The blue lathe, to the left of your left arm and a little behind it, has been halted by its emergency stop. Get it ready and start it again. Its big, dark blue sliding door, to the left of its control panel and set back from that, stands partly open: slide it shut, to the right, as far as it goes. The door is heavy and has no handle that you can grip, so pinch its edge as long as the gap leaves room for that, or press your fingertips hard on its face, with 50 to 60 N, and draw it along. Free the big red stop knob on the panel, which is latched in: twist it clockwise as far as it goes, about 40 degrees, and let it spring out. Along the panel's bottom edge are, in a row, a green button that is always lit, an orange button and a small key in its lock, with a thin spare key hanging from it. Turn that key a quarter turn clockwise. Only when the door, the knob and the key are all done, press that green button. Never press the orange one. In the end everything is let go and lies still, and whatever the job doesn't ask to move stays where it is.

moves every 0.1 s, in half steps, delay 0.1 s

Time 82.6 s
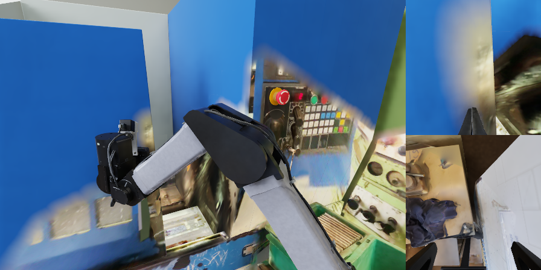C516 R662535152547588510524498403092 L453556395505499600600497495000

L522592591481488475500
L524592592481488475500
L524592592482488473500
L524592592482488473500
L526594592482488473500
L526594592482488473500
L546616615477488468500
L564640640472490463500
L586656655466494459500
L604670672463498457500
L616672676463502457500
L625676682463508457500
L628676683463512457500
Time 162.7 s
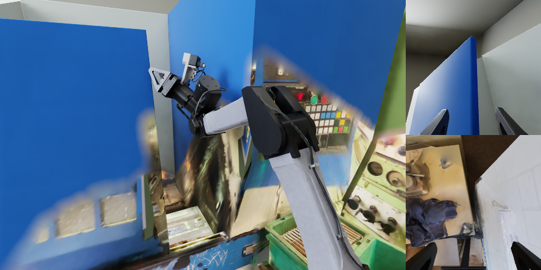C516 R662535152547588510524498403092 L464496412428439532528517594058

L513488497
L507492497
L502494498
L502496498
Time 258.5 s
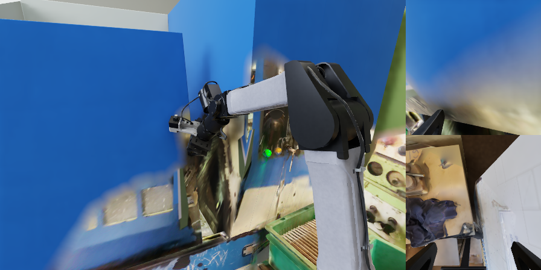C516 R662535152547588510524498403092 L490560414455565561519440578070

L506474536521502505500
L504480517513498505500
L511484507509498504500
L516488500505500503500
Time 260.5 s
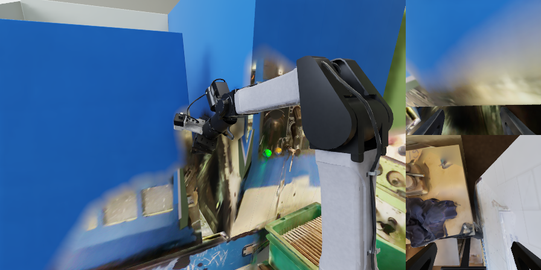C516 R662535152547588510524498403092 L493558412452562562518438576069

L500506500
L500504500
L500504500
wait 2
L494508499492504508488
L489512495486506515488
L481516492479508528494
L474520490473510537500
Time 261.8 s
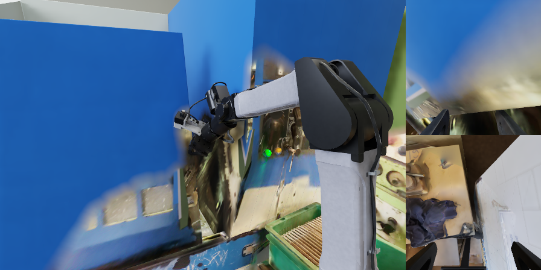C516 R662535152547588510524498403092 L491560411446561558532450581058

L488512499489502512500
L490510500491500510500
L490512500492500508500
L492512500492500506500
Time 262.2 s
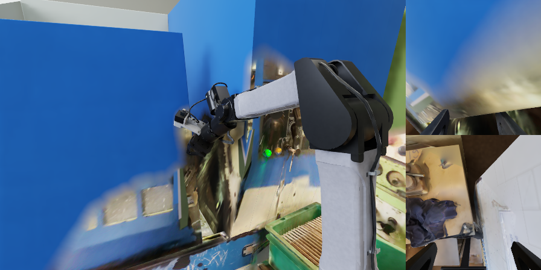C516 R662535152547588510524498403092 L490559410444559558535454582058

L494514501493500505500
L496514501
L498512502
L500506502
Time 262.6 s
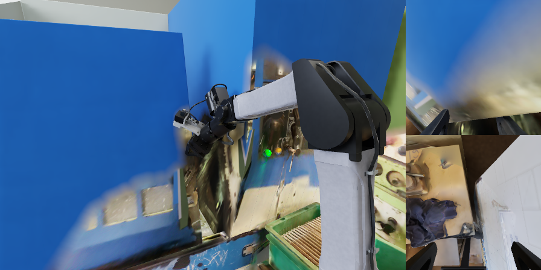C516 R662535152547588510524498403092 L489561410442560556536457583058

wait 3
L501500506
L500500510
L499500512
L499494514
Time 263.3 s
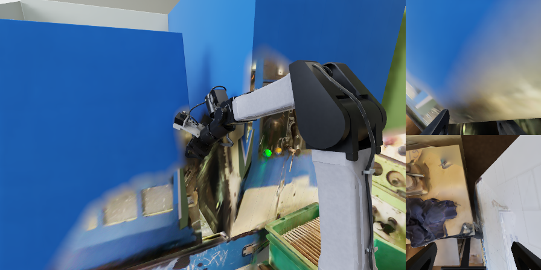C516 R662535152547588510524498403092 L489563411443561555536459584058

L496486516
L494480517506500501500
L496468528512502503500
L500456537518504504500
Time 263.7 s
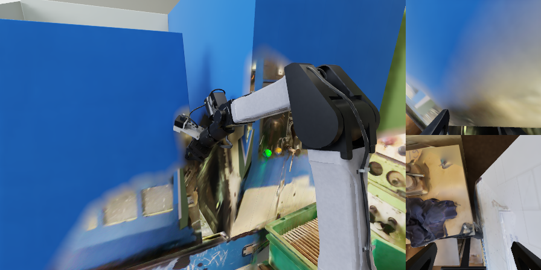C516 R662535152547588510524498403092 L489565412443562554536459584058

L508430563533512508500
L516402592549522509500
L530366622567532513500
L541330651586542520500
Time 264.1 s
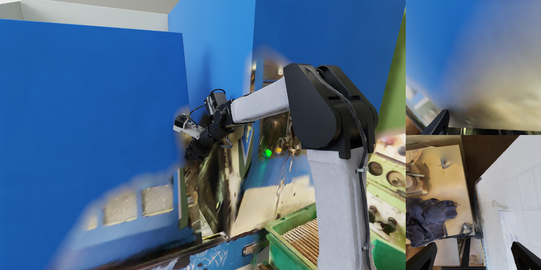C516 R662535152547588510524498403092 L488565412442561554536460584058

L547316661592546521500
L554302668597550522500
L554302666597550522500
L554302666597550522500
L624322701599576508500
L695342731600600494500
L817328749607632473500
L817330749607632473500
L817330749607632473500
L817330749607632473500
L817330749607632473500
L817328749607632473500
L817330749607632473500
L817330749607632473500
L817330749607632473500
L817330749607632473500
L817330749607632473500
L817330749607632473500
L817330749607632473500
L817330749607632473500
L500500500500500500500
hold
L493498505
L494498507
L504490501507504495511
L512484492512502491511
L517474496523502479506
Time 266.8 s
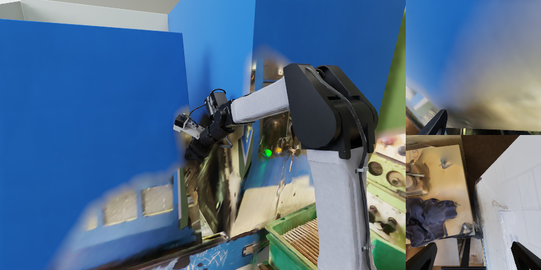C516 R662535152547588510524498403092 L488565412442561554536459584066

L523462499534502469500
L521440505543500467500
L519430506544500469500
L512434503536498477500
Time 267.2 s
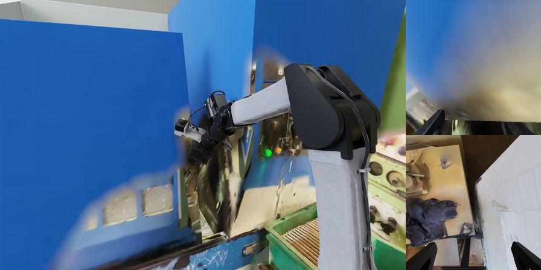C516 R662535152547588510524498403092 L492566413450563560532449580068

L508446500528500484500
L507452497521500490500
L505454497518500492500
L505454497518502494500
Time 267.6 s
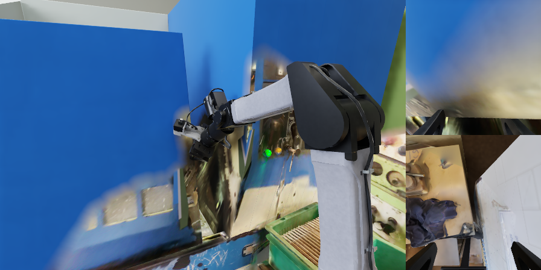C516 R662535152547588510524498403092 L492564414452562563527442577069

L505454495515502495500
L503458495513502497500
L499472496509500498500
L497492497
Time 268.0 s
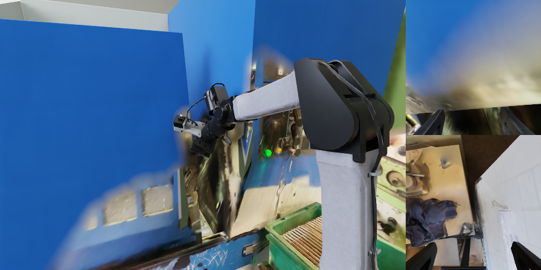C516 R662535152547588510524498403092 L493559414455558568527436572069

L497506497
L498508498
L498508500
L498508500
L498508500
L500508500
L500508500
L500508500
L500508500
L497514503496500499500
L494518507492500498500
L493520511494500499500
L493520515494500499500
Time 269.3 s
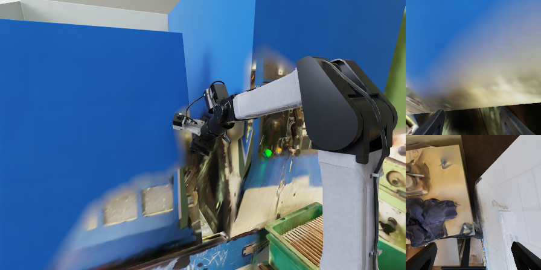C516 R662535152547588510524498403092 L493558414455558568526435572069

L491504521500502502500
L492490527505502503500
L485466540516504510500
L475448554527504516500
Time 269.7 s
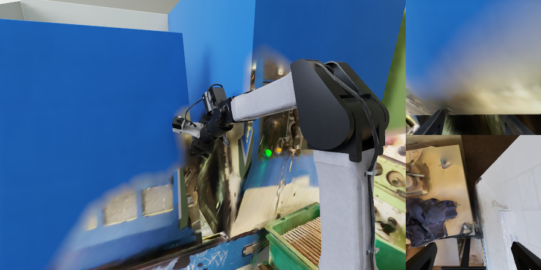C516 R662535152547588510524498403092 L493560414455559567526436573069

L458424566538502523500
L443400577550500532500
L424390573553494537500
L404380568556490544500
L394382560556490544500
L380384550553490545500
L374384547553490545500
L371384544553490547500
L373384545552490549500
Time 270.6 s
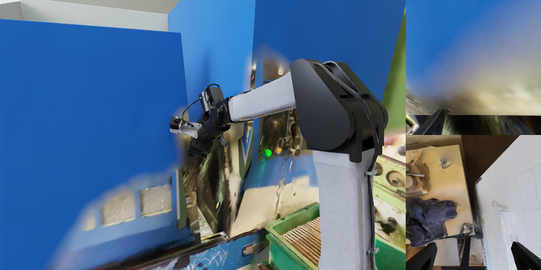C516 R662535152547588510524498403092 L491560414457559568525435572069

L377384546552492551500
L381384547552494551500
L385384547552498551500
L390384549552500551500
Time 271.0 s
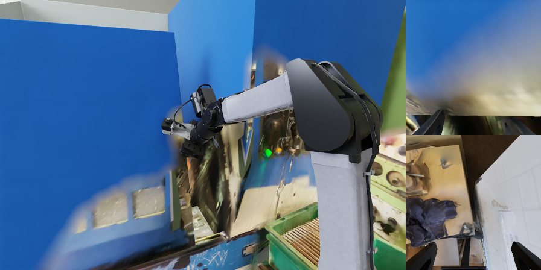C516 R662535152547588510524498403092 L485560411457558569524433571069

L394384550550502552500
L398384551550504552500
L402386551550506552500
L404386552548506552500
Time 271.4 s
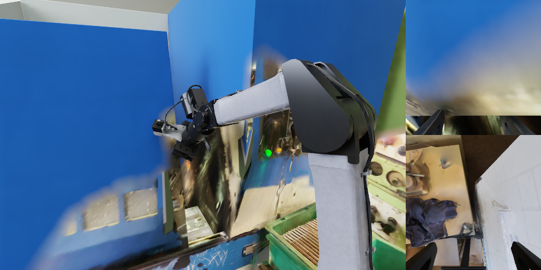C516 R662535152547588510524498403092 L479560409458557571524432569069

L408388553547508554500
L410390553545508553500
L412390554543508553500
L414392554543510553500
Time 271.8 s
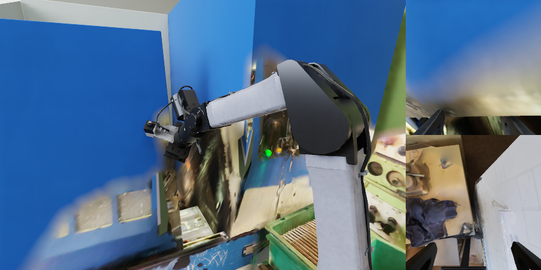C516 R662535152547588510524498403092 L474559406459555573525430567069

L416396553541510553500
L420398554539512552500
L420402554540510550500
L418404553540510550500
